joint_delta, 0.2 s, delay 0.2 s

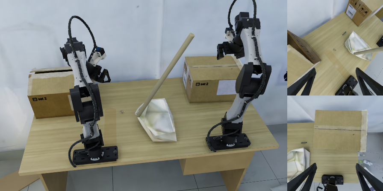R joints -13 77 98 -84 -7 -11, 273 -352 314, 46 1 -89, 0 -100 -2, 93. L joints 11 67 78 -81 34 44, 232 261 277, 39 -48 -78, -66 -74 13, 93. Camera -740 186 974, 76 -10 -64, -13 -99 0

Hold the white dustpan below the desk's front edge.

L415508430483653732500
